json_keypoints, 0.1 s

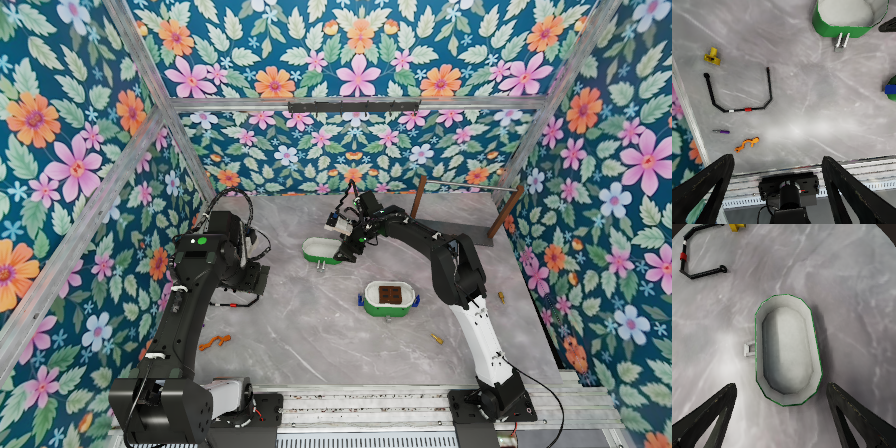R 452 55 65, 9 64 -76, 96 -25 -10, 93. L 251 294 206, 25 -5 -97, -18 -98 0, 88. Camera -114 71 888, 63 0 -78, -2 -100 -1
{"right": {"points": [441.7, -21.9, 156.1, 398.1, 69.1, 70.1, 506.9, 40.7, 59.0]}, "left": {"points": [221.3, 299.5, 322.6, 241.4, 240.7, 206.6, 260.5, 347.0, 206.3]}}

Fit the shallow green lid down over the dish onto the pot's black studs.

{"right": {"points": [454.7, -18.3, 160.7, 407.3, 75.2, 79.3, 518.7, 56.0, 71.3]}, "left": {"points": [221.2, 299.5, 322.5, 241.3, 240.9, 206.5, 260.3, 346.8, 206.3]}}
